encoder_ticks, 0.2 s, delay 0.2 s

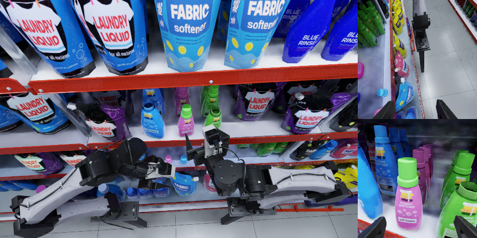R joints 90 59 68 -14 73 4, 159 -65 429, 95 30 -5, 30 -95 3, 87. L joints -63 56 70 -58 25 27, 58 49 299, -8 -77 -64, -99 15 -6, 53. Camera -136 -3 969, 54 1 -84, -3 -100 -3
3069,2724,2818,1887,2876,2097,87,1330,2681,2843,1386,2334,2355,53

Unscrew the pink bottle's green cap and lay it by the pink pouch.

3077,2798,2859,1874,2907,2154,86,1353,2722,2932,1312,2452,2462,53
